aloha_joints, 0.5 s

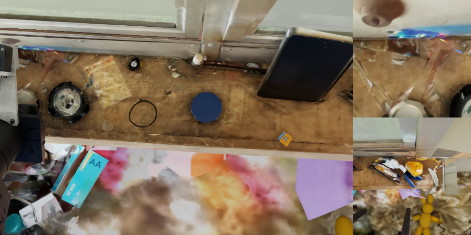R joints -13 77 98 -84 -6 -11, 271 -275 319, 47 0 -88, -1 -100 -1, 93. L joints 20 92 32 2 13 17, 324 311 15, 57 -2 -82, -2 -100 2, 33. Camera 238 105 726, 12 0 -99, 7 -100 1
[0.355, 1.599, 0.563, 0.033, 0.218, 0.304, 0.35, -0.231, 1.337, 1.711, -1.472, -0.107, -0.194, 1.00]

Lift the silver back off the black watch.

[0.355, 1.597, 0.562, 0.033, 0.220, 0.304, 0.51, -0.231, 1.337, 1.711, -1.472, -0.107, -0.194, 1.00]
